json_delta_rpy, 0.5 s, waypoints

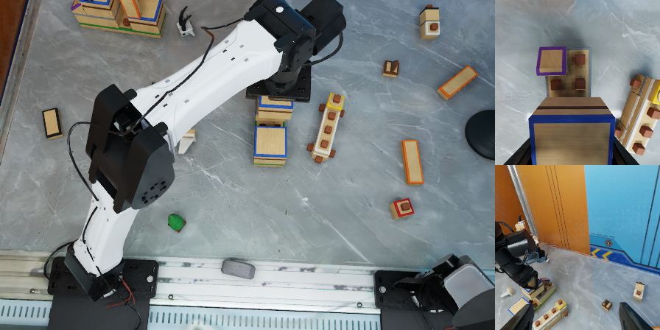R 248 -339 361, 80 59 -10, 58 -80 -12, 71. L 341 -4 127, 22 -2 -98, -4 -100 1, 64. Camera -30 42 792, 32 0 -95, 4 -100 1

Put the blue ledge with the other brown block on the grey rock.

{"right": {"grip": 0.75}, "left": {"position": {"x": 7.9, "y": 4.1, "z": -9.7}, "rotation": {"roll": 0.7, "pitch": -0.9, "yaw": 1.5}, "grip": 0.24}}
